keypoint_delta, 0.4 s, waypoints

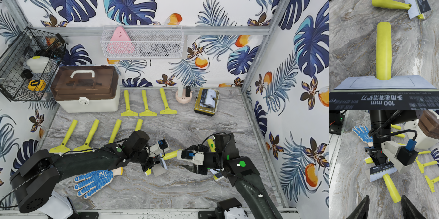R 74 693 312, -79 53 29, 12 -33 94, 50. L -23 799 358, 65 73 22, 34 -2 -94, 23. Camera 883, 0 78 63, 100 0 0

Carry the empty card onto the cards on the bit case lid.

R450504498510487581550483557 L482459521472490590474489539
